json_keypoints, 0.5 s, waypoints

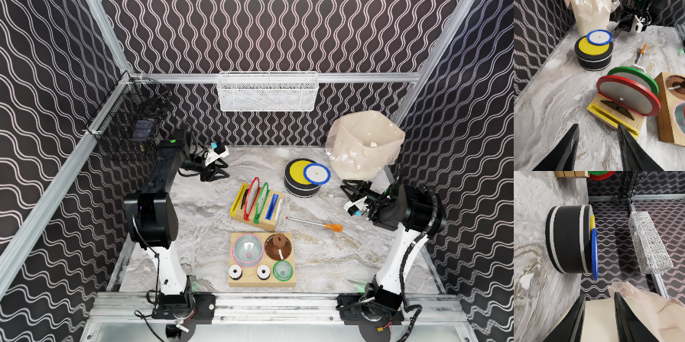R 430 -296 93, 58 82 -1, 2 -1 100, 33. L 412 185 209, 19 -79 -58, -97 -23 0, 44. Camera -130 56 870, 63 1 -77, 1 -100 -1
{"right": {"points": [361.3, -393.8, 94.4, 429.6, -295.4, 66.8, 431.0, -295.8, 119.8]}, "left": {"points": [389.8, 279.8, 278.4, 381.1, 177.0, 209.2, 443.6, 192.0, 209.0]}}

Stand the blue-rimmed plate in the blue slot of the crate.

{"right": {"points": [374.2, -379.3, 86.6, 441.3, -279.8, 59.4, 441.2, -279.8, 113.9]}, "left": {"points": [389.9, 279.8, 278.7, 380.8, 176.9, 209.4, 444.1, 192.1, 209.2]}}
